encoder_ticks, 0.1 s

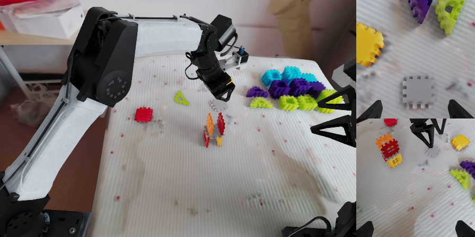R joints -30 73 52 -69 -49 -90, 233 -295 168, 38 66 -64, 87 -50 -1, 94. L joints -41 143 126 -47 10 19, 424 -102 62, 21 -42 -88, -89 -45 0, 76. Camera -99 22 501, 67 1 -75, 5 -100 3
1710,2883,2640,1264,1485,1025,94,1580,3678,3487,1516,2163,2265,76

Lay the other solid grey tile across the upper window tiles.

1710,2883,2640,1264,1485,1025,95,1574,3689,3479,1522,2157,2258,76
